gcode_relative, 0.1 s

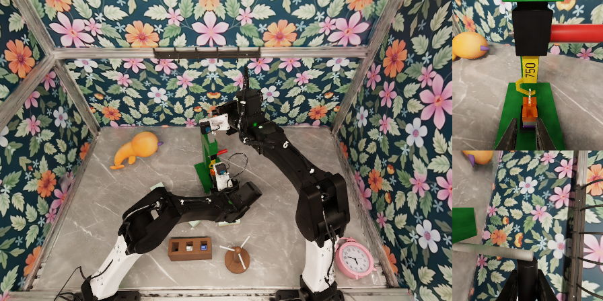R 522 -37 311, 76 55 -35, 34 14 93, 19. L 400 -24 96, 90 36 -25, 37 -93 0, 20. Camera -125 -60 885, 64 0 -77, -1 -100 -1

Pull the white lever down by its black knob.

T1 G91 G1 X-0.4 Y-0.2 Z-0.4 A0.0 B0.0 C0.0 S12.0
T2 G91 G1 X0.0 Y0.0 Z0.0 A0.0 B0.0 C0.0 S18.8
